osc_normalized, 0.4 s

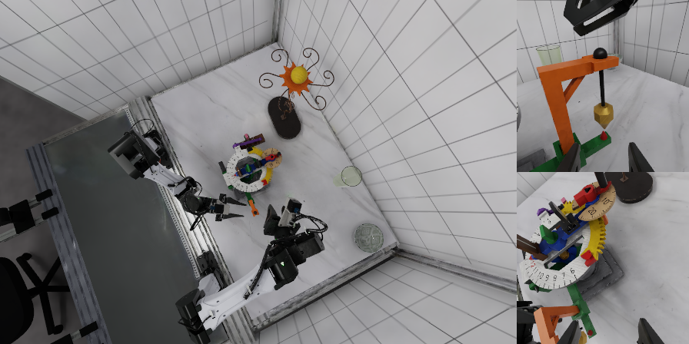R 353 -173 227, 23 73 -65, 77 -54 -33, 47. L 237 -119 138, 81 -58 -7, -59 -81 -5, 38. Camera 297 -149 976, 8 16 -98, 89 -45 0

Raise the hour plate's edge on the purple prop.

[-0.043, 0.112, -0.013, -0.169, 0.134, -0.271, 0.05, -0.006, 0.236, 0.235, 0.035, 0.167, -0.071, 0.22]
